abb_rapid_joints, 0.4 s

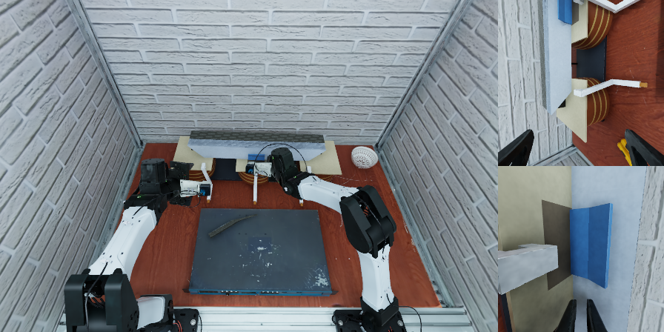R joints 32 121 85 5 16 -74, 526 -29 132, 85 20 -49, 50 -1 86, 12. L joints 1 74 54 -17 20 93, 381 251 207, 75 -34 -56, -59 2 -81, 91. Camera -118 64 890, 63 -1 -78, 0 -100 1
T_ROB_R: MoveAbsJ [32.4,121.3,85.3,5.5,16.1,-73.6], vmax, fine, tool0;
T_ROB_R: g_MoveTo 12.4;
T_ROB_L: MoveAbsJ [1.0,74.2,53.6,-16.7,20.4,92.5], vmax, fine, tool0;
T_ROB_L: g_MoveTo 91.0;

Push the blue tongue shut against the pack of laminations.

T_ROB_R: MoveAbsJ [34.0,105.1,73.4,-0.5,11.8,-72.0], vmax, fine, tool0;
T_ROB_R: g_MoveTo 55.1;
T_ROB_L: g_MoveTo 91.9;
